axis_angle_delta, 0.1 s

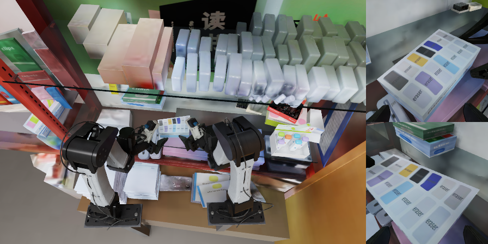R 345 -59 35, 70 61 -38, 66 -75 1, 80. L 332 66 43, 65 -67 -37, -72 -69 -1, 81. Camera -133 -47 877, 53 1 -85, -2 -100 -2

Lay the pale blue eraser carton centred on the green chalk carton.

right position: 0.1 0.0 -0.9; rotation: -0.31 0.90 0.30 0.4; gripper: 7.9
left position: 0.1 0.1 -1.5; rotation: 0.37 0.87 0.32 1.8; gripper: 8.0
